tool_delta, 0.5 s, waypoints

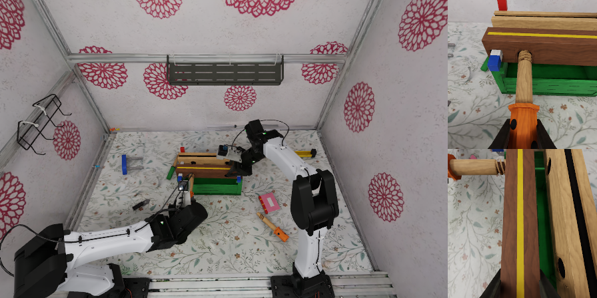R 17 724 494, -64 77 3, 3 0 100, 34. L -134 741 378, 2 51 86, 100 -1 -2, 26. Camera 881, -1 77 64, 100 1 0

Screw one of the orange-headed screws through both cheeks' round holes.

R500500500500500500495 L506502508500500500475
